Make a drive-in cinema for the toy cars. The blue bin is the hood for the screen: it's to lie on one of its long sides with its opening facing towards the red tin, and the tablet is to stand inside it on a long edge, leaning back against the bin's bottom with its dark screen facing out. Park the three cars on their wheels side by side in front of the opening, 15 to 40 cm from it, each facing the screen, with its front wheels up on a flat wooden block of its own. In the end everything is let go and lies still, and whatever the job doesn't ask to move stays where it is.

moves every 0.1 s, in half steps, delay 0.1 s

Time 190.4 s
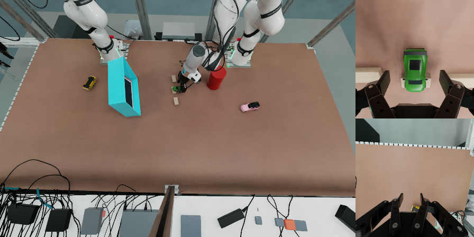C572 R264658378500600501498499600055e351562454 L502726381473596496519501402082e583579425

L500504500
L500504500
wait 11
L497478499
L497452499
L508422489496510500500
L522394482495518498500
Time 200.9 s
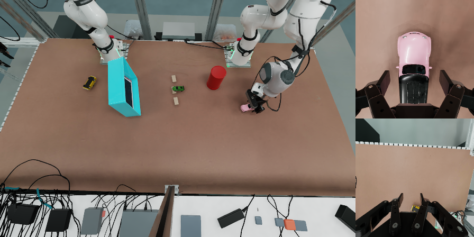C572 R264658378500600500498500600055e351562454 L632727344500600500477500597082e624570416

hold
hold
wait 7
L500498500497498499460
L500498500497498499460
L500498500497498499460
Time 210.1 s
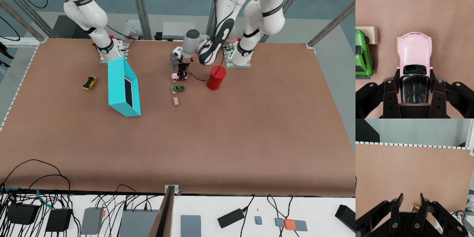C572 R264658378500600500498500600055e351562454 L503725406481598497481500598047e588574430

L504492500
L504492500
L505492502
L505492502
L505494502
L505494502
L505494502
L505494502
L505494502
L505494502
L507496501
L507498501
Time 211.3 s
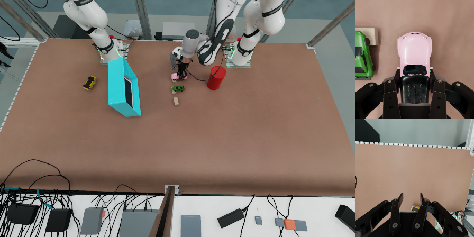C572 R264658378500600500498500600055e351562454 L503724406481598496481500598047e588575430

L505500502
L503500501
hold
hold
hold
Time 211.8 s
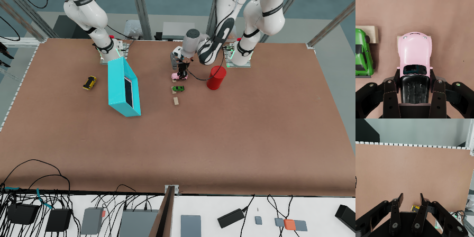C572 R264658378500600500498500600055e351562454 L504724406482598496481500598047e588574430

R511510495502494499500e501500497
R537534481504478498500e503500492
R580572463506456495500e506500481
R629612449511434490500e509500469
R671648448515416486500e512500458
R698670466518402482500e513502451
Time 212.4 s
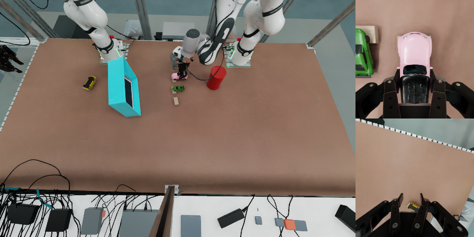C572 R277668373503600504474497597055e352562452 L504724406482598496481500598047e588574430

R710678493519396479500e515502450
R710674523518394477500e516502453
R694656549515400477500e517504460
R668630564513412477500e518502468
R629598567510430479500e514502479
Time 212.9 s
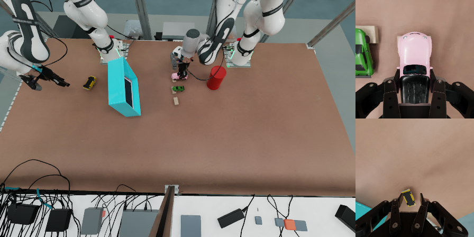C572 R317701373508597521419494558055e355562443 L504724406482598496481500598047e588574430

R583562552508452485500e510502488
R540530529502474490500e505500497
R513508511500488496500
hold
hold
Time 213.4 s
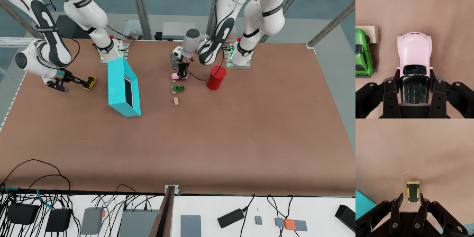C572 R331711381509595528406499535055e356563440 L504724406482598496481500598047e588574430

hold
hold
hold
hold
hold
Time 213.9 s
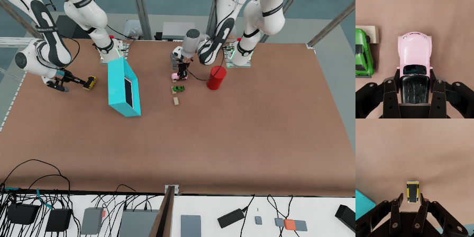C572 R331711381509596528406499534055e356563440 L504724406482598496481500598047e588574430

hold
hold
hold
R499508503500500500525 L501502502500500500534
R500520504499500498525 L501502502500500500534
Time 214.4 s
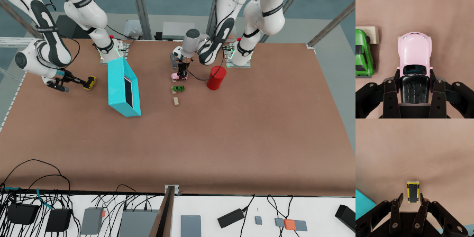C572 R331711381510596528406500534055e356563440 L504724406481598496481500598047e588574430

R501538511499500498525 L501502502500500500534
R502554517500500500512 L501502502500500500527
R504550516 L501502502500500500514
R504552516
R503550514
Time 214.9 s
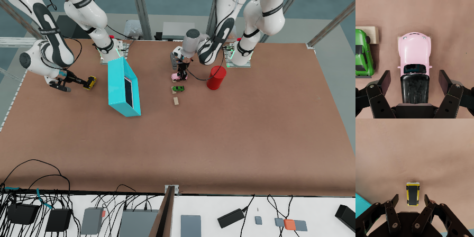C572 R331716382510596526406500534080e356563438 L504724406481598496481500598081e588574430

R502548513
R501542511
R501538511
R501534511
R501534511
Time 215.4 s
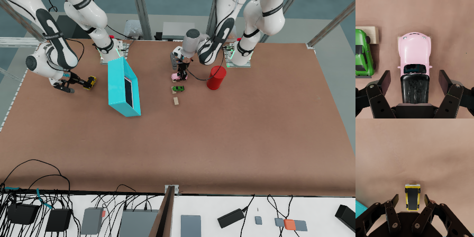C572 R332721383510596526406500534080e354564434 L504724406481598496481500598081e588574430

R501534511
R501534511
R500530509
R500524509
R499518507
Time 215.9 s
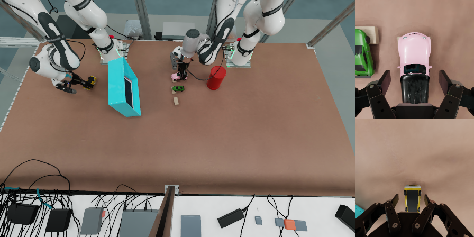C572 R332725384510596526406500534080e353565431 L504724406481598496481500598081e588574430

R499514507
R498514505
R498512505
R498512505
R497510504
R496506502
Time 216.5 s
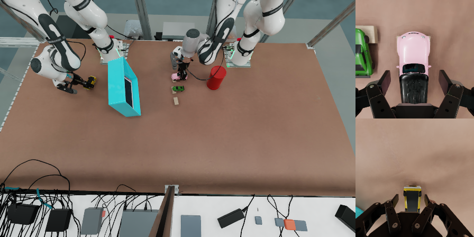C572 R333726385510596527406500534080e352566430 L504724407482598496481500598081e588574430

R496502500
R495498498
R495496498
R495496498
R495496498
R497498499
